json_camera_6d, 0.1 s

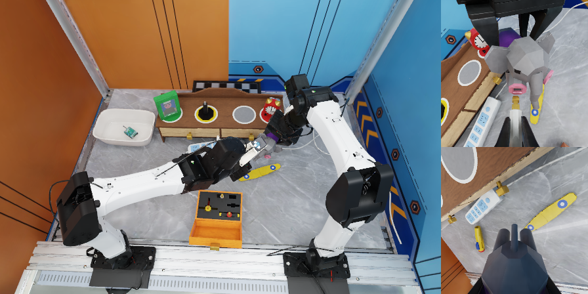R 165 -32 842, -35 36 86, 80 60 8, 47. L 79 23 796, 54 -23 81, 53 84 -11, 12. Camera 905, -2 -54 -84
{"right": {"position": [0.165, -0.032, 0.842], "rotation": [0.489, -0.716, 0.498, 0.797, 0.599, 0.077], "gripper": 0.047}, "left": {"position": [0.079, 0.023, 0.796], "rotation": [0.653, -0.486, -0.581, 0.527, 0.842, -0.113], "gripper": 0.012}}

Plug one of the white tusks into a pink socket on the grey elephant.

{"right": {"position": [0.165, -0.032, 0.842], "rotation": [0.488, -0.716, 0.499, 0.798, 0.597, 0.077], "gripper": 0.000}, "left": {"position": [0.082, 0.022, 0.792], "rotation": [0.638, -0.485, -0.598, 0.526, 0.842, -0.121], "gripper": 0.000}}
